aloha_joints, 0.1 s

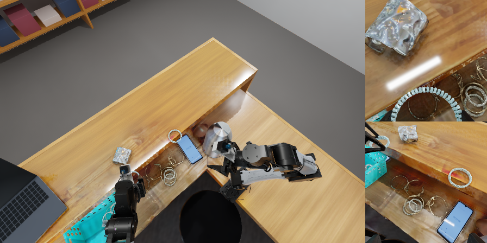R joints 50 44 86 -74 15 9, 146 -204 386, 72 47 -52, 54 -84 -1, 79. L joints -38 79 78 -43 -7 -5, 318 82 271, 64 -35 -68, -51 -86 -3, 60. Camera 68 21 1092, 34 -30 -89, -67 -75 0
[-0.670, 1.376, 1.366, -0.751, -0.116, -0.082, 0.63, 0.873, 0.772, 1.505, -1.295, 0.256, 0.158, 0.83]

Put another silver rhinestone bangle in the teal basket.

[-0.583, 1.225, 1.176, -0.693, 0.028, 0.041, 0.58, 0.873, 0.772, 1.505, -1.295, 0.256, 0.158, 0.84]
